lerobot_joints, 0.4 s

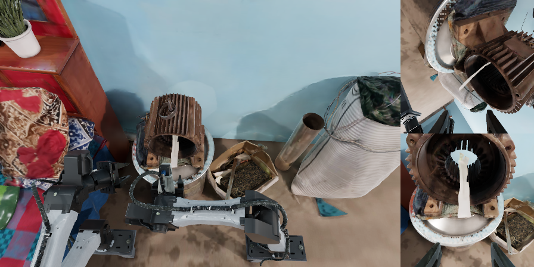R joints 85 113 92 -62 62 77, 181 70 584, 88 -1 -48, 2 -100 6, 55. L joints 0 39 41 -51 31 -99, 200 224 596, 57 -51 -65, 80 15 58, 41. Camera -119 -26 1373, 52 0 -85, 3 -100 1
{"right_j1.pos": 85.1, "right_j2.pos": 113.0, "right_j3.pos": 92.1, "right_j4.pos": -61.6, "right_j5.pos": 61.5, "right_j6.pos": 77.3, "right_grip.pos": 60, "left_j1.pos": 0.5, "left_j2.pos": 38.6, "left_j3.pos": 41.1, "left_j4.pos": -51.5, "left_j5.pos": 30.8, "left_j6.pos": -99.4, "left_grip.pos": 44}

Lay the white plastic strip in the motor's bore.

{"done": true}
